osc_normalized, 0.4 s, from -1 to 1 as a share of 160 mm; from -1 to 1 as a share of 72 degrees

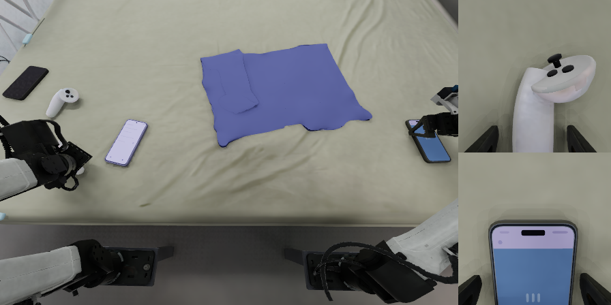R 393 -638 21, 25 2 -97, 5 -100 -1, 94. L 257 486 22, 32 55 -77, 86 -51 -1, 65. Camera 72 7 531, 42 0 -91, 2 -100 0

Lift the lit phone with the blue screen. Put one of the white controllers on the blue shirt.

[0.002, 0.001, 0.003, 0.000, 0.000, 0.000, -1.00, 0.004, 0.004, 0.003, 0.000, 0.000, 0.000, -0.38]
